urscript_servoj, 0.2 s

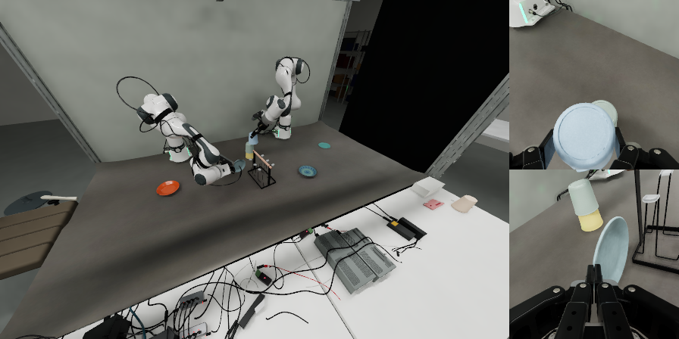R joints -8 45 27 -100 39 100 -120, 432 -169 129, -66 65 -38, 75 60 -28, 4. L joints -33 3 -11 -128 -42 117 122, 254 73 235, -49 -36 -80, -60 80 0, 67. Camera 1357 -377 828, -73 30 -62, 39 92 0
servoj([-0.1437, 0.7820, 0.4799, -1.7532, 0.6771, 1.7456, -2.0967]) # right
rq_move(243) # right
servoj([-0.5823, 0.0509, -0.1988, -2.2287, -0.7294, 2.0407, 2.1379]) # left
rq_move(61) # left

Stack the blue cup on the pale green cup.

rq_move(255) # right
servoj([-0.5817, 0.0721, -0.2012, -2.2111, -0.7299, 2.0448, 2.1358]) # left
rq_move(176) # left
